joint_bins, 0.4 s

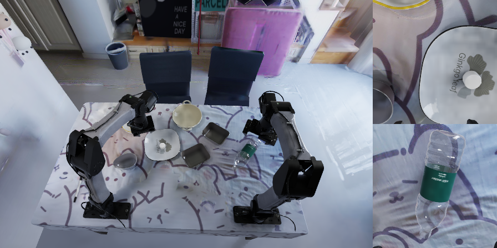R joints 0 88 84 -77 2 26, 296 -331 191, 13 -2 -99, -44 -90 -4, 92. L joints -25 103 93 -74 -4 -46, 330 189 157, 12 4 -99, 35 -94 0, 52. Camera -174 -30 963, 57 2 -82, 3 -100 0

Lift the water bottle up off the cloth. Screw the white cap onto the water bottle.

132 142 125 131 126 147 255 120 156 146 128 135 107 144
